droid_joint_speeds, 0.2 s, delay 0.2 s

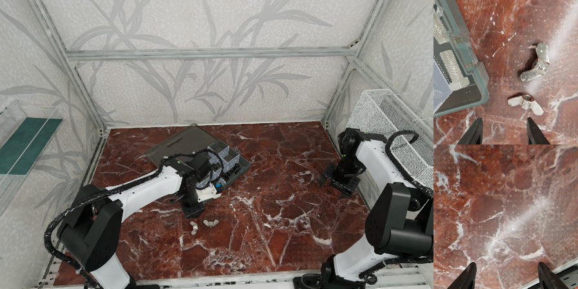R joints -15 91 75 -74 0 30, 266 -373 123, -1 2 -100, -70 -72 0, 59. L joints -39 97 68 -56 3 29, 243 99 72, 4 -11 -99, -92 -39 1, 41. Camera -120 36 816, 67 -3 -74, -5 -100 0

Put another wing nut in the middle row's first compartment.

[0.00, 0.00, 0.00, 0.00, 0.00, 0.00, 0.35, -0.09, -0.01, -0.17, 0.19, 0.08, 0.14, 0.56]
